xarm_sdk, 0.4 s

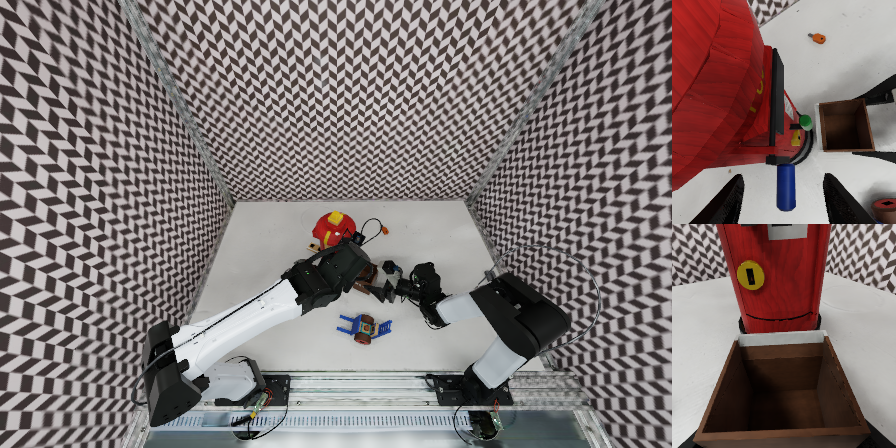R 307 -50 71, 45 84 -29, 88 -47 1, 76. L 284 54 217, 70 -17 -69, -46 -85 -26, 57. Camera -44 66 797, 63 1 -78, 0 -100 -1
right.set_servo_cartesian([307.0, -49.7, 71.3, 178.1, -73.1, 63.9])
right.set_gripper_position(704)
left.set_servo_cartesian([284.3, 54.5, 216.6, -159.2, -42.4, -42.6])
left.set_gripper_position(527)

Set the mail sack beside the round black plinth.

right.set_servo_cartesian([305.9, -46.0, 73.3, 179.6, -73.5, 62.9])
right.set_gripper_position(320)
left.set_servo_cartesian([284.3, 54.5, 216.4, -159.3, -42.3, -42.7])
left.set_gripper_position(533)
